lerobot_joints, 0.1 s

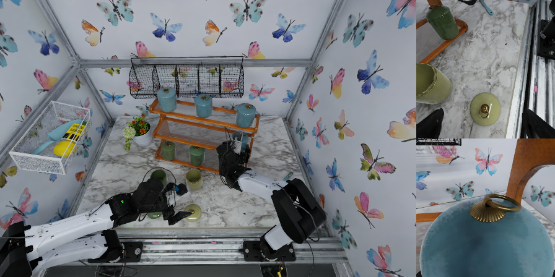R joints 33 88 45 19 53 17, 398 -205 186, 89 -37 -25, -38 -93 4, 75. L joints -56 58 32 -12 13 10, 147 28 142, 25 -76 -60, -95 -31 0, 88. Camera -122 -59 872, 63 -1 -78, -1 -100 0
{"right_j1.pos": 33.1, "right_j2.pos": 88.3, "right_j3.pos": 45.2, "right_j4.pos": 18.8, "right_j5.pos": 52.9, "right_j6.pos": 16.9, "right_grip.pos": 84, "left_j1.pos": -55.6, "left_j2.pos": 57.9, "left_j3.pos": 31.8, "left_j4.pos": -11.7, "left_j5.pos": 13.0, "left_j6.pos": 9.9, "left_grip.pos": 99}

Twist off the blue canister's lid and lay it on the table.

{"right_j1.pos": 38.1, "right_j2.pos": 78.8, "right_j3.pos": 42.8, "right_j4.pos": 17.8, "right_j5.pos": 56.1, "right_j6.pos": 13.6, "right_grip.pos": 37, "left_j1.pos": -55.6, "left_j2.pos": 57.9, "left_j3.pos": 31.8, "left_j4.pos": -11.7, "left_j5.pos": 13.0, "left_j6.pos": 9.9, "left_grip.pos": 100}
